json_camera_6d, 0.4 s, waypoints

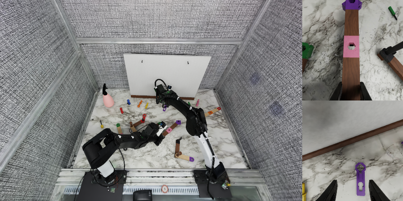R 115 1 1034, 15 6 99, 93 34 -16, 49. L 77 249 877, 63 15 76, 62 48 -61, 26. Camera 886, 0 -64 -77
{"right": {"position": [0.115, 0.001, 1.034], "rotation": [0.350, -0.937, 0.009, 0.925, 0.344, -0.160], "gripper": 0.049}, "left": {"position": [0.077, 0.249, 0.877], "rotation": [0.457, -0.863, -0.215, 0.624, 0.483, -0.614], "gripper": 0.026}}

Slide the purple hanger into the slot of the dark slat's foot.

{"right": {"position": [0.124, 0.020, 1.042], "rotation": [0.312, -0.949, 0.035, 0.926, 0.296, -0.235], "gripper": 0.049}, "left": {"position": [0.074, 0.259, 0.883], "rotation": [0.578, -0.776, -0.254, 0.578, 0.608, -0.544], "gripper": 0.000}}
